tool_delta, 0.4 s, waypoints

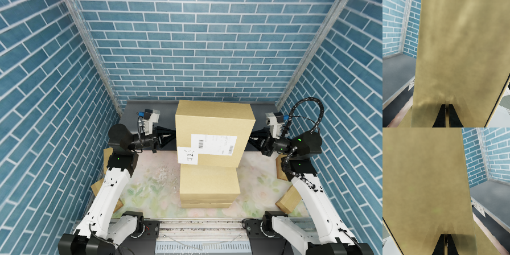R 212 460 344, -97 -7 22, 18 34 92, 3. L -52 461 352, 98 -7 20, 16 -34 -93, 3. Camera 881, 1 77 64, 100 -2 0

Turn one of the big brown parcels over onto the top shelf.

R491508503501502544501 L489499500497498460501
